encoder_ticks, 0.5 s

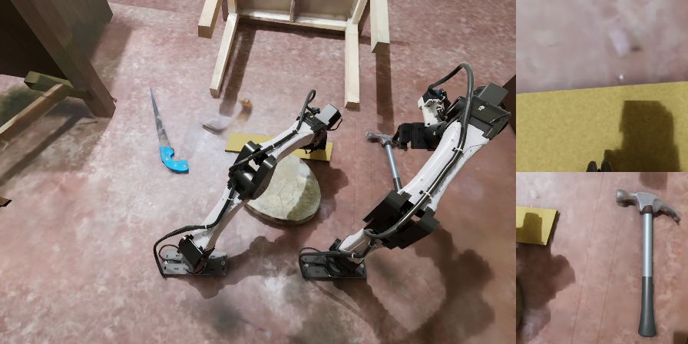R joints -41 92 112 -88 -19 -37, 281 -391 310, 49 1 -87, 1 -100 -1, 92. L joints -45 143 130 -53 -10 -35, 434 -168 63, 42 -15 -90, -15 -98 9, 1. Camera -162 40 915, 48 -1 -88, 2 -100 2
1582,3090,3318,1047,1837,1622,92,1535,3678,3531,1442,1930,1650,1

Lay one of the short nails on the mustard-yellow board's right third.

1582,3090,3318,1047,1837,1622,92,1540,3707,3508,1451,1906,1611,0
